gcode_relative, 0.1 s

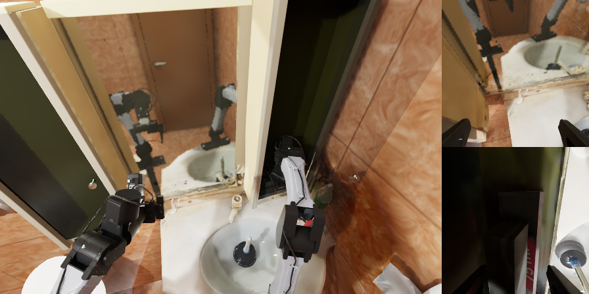R 431 -300 171, 25 -3 -97, -93 -27 -23, 62. L 280 176 317, 84 1 -54, 0 -100 -1, 92. Camera -69 -60 895, 71 -1 -71, -3 -100 -1

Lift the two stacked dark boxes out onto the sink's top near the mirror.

T1 G91 G1 X-0.7 Y0.3 Z-3.8 A-0.2 B0.3 C0.0 S62.3
